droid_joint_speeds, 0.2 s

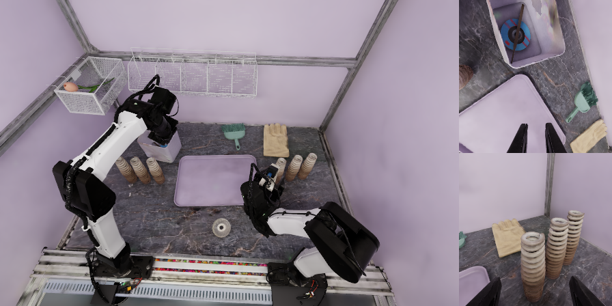R joints 44 84 23 40 73 19, 315 -230 157, 85 -51 -11, -51 -86 1, 69. L joints -20 106 110 -67 -12 -83, 427 191 237, 46 5 -89, 82 -42 40, 17. Camera -107 -62 824, 62 1 -79, 4 -100 1

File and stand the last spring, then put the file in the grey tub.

[0.00, 0.00, 0.00, 0.00, 0.00, 0.00, 0.24, 0.00, 0.00, 0.01, -0.01, 0.00, 0.00, 0.80]
